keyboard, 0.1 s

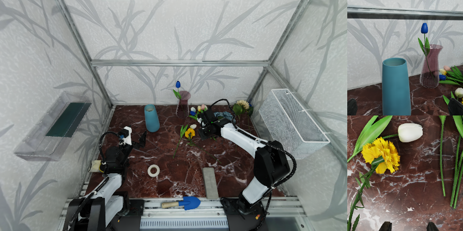R 191 756 480, -9 91 40, 93 -7 36, 33. L -193 640 429, 36 -9 93, 93 1 -36, 94. Camera 882, 0 77 64, 100 0 0

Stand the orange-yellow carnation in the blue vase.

R> a7 r1 s4 k3 l1 x2 L> r3 s5 i1 e1
